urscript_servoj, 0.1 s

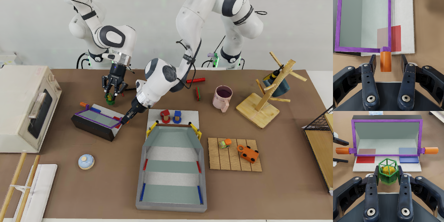R joints 65 -22 -32 -164 -96 127 135, 401 -272 71, 73 -30 -62, -39 -92 -1, 36. L joints -58 35 7 -95 -56 153 116, 514 -188 42, 9 -59 -80, -85 37 -37, 46. Camera 1060 -9 886, -58 1 -82, 1 100 1
servoj([1.1335, -0.3904, -0.5588, -2.8654, -1.6809, 2.2167, 2.3570]) # right
rq_move(149) # right
servoj([-1.0210, 0.6178, 0.1258, -1.6615, -0.9696, 2.6646, 2.0308]) # left
rq_move(120) # left

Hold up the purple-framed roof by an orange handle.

rq_move(255) # right
servoj([-1.0216, 0.6266, 0.1230, -1.6562, -0.9703, 2.6861, 2.0304]) # left
